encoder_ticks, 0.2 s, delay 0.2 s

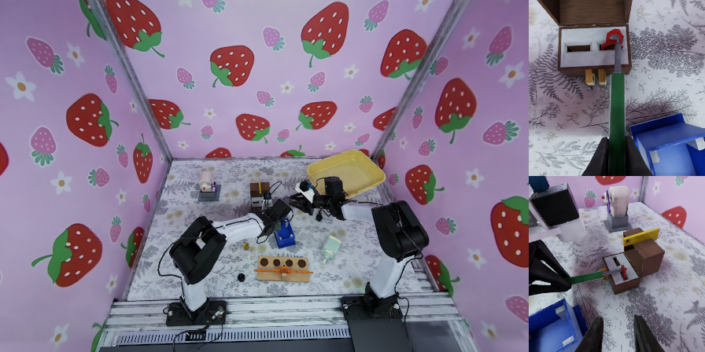R joints 16 106 53 19 -51 -27, 390 -63 119, 30 89 -35, 95 -33 0, 27. L joints -48 104 64 -24 -25 -40, 327 49 67, 57 -1 -82, -2 -100 0, 13. Camera -128 76 911, 64 -2 -77, -3 -100 0
2226,3256,2654,2262,1473,1737,27,1499,3235,2781,1773,1764,1588,13

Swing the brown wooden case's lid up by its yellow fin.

2226,3256,2654,2262,1473,1737,28,1494,3195,2842,1670,1748,1556,0
